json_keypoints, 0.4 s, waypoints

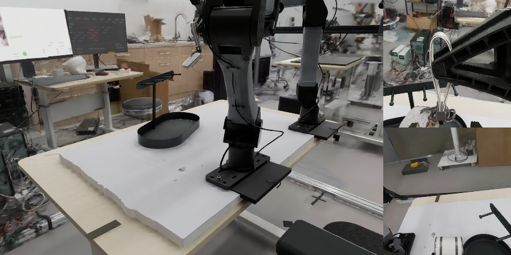R 274 88 334, -15 96 -23, 97 10 -22, 15. L 221 80 308, 98 10 -20, 11 -99 7, 40. Camera -306 743 327, 64 -69 -34, -74 -68 0
{"right": {"points": [292.7, -27.4, 361.5, 257.1, 86.1, 337.6, 291.4, 89.7, 329.7]}, "left": {"points": [103.9, 68.5, 331.9, 224.4, 50.8, 310.3, 217.6, 110.0, 306.3]}}

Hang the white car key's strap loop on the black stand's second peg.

{"right": {"points": [292.6, -27.4, 361.5, 264.2, 86.8, 336.0, 284.1, 88.9, 331.4]}, "left": {"points": [131.6, 76.7, 326.3, 250.9, 58.3, 298.9, 244.7, 118.1, 298.1]}}
